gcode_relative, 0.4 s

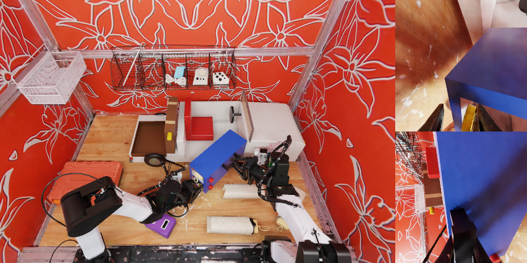R 303 -190 179, 62 73 -29, -20 -20 -96, 21. L 253 -57 68, 55 -73 -39, 23 -31 92, 40. Camera -127 -54 874, 65 1 -76, 0 -100 -1

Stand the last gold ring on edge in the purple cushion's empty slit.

T1 G91 G1 X0.0 Y0.0 Z0.0 A0.0 B0.0 C0.0 S0.0
T2 G91 G1 X-4.9 Y6.2 Z-9.0 A1.7 B1.0 C-0.4 S39.2
